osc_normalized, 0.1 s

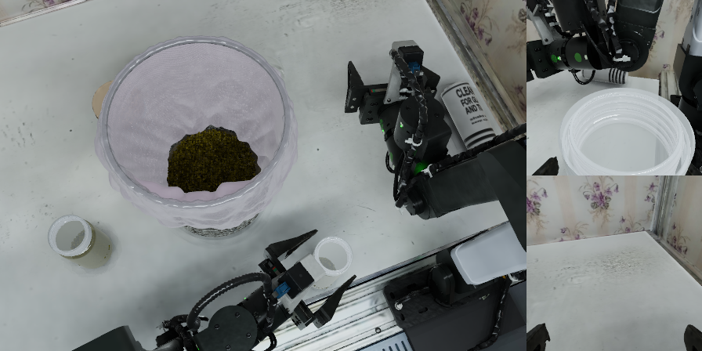R 356 -329 118, 96 -23 -19, -23 -97 -2, 93. L 94 -122 126, 30 -95 -7, -95 -30 0, 79. Camera 13 9 835, 31 -12 -94, -35 -94 0

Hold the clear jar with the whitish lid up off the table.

[0.000, 0.000, 0.000, 0.000, 0.000, 0.000, -1.00, 0.000, -0.001, 0.002, 0.000, 0.000, 0.000, -0.68]
